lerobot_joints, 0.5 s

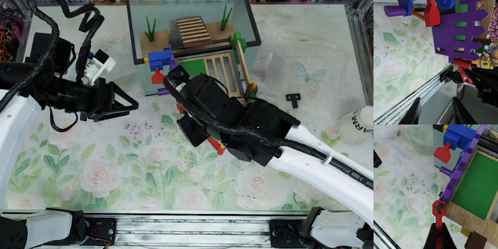R joints 55 87 85 -51 10 12, 248 8 238, 48 39 -79, 64 -77 1, 7. L joints -6 82 77 -71 51 -13, 260 146 238, 5 -79 -61, -2 -61 79, 41. Camera -1 3 844, 34 2 -94, 1 -100 -2
{"right_j1.pos": 55.5, "right_j2.pos": 87.3, "right_j3.pos": 85.0, "right_j4.pos": -51.2, "right_j5.pos": 10.0, "right_j6.pos": 12.3, "right_grip.pos": 7, "left_j1.pos": -6.2, "left_j2.pos": 82.2, "left_j3.pos": 76.7, "left_j4.pos": -71.5, "left_j5.pos": 51.1, "left_j6.pos": -12.9, "left_grip.pos": 44}

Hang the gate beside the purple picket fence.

{"right_j1.pos": 49.2, "right_j2.pos": 86.5, "right_j3.pos": 83.8, "right_j4.pos": -49.9, "right_j5.pos": -2.7, "right_j6.pos": -4.6, "right_grip.pos": 0, "left_j1.pos": -6.2, "left_j2.pos": 82.2, "left_j3.pos": 76.7, "left_j4.pos": -71.5, "left_j5.pos": 51.1, "left_j6.pos": -12.9, "left_grip.pos": 43}
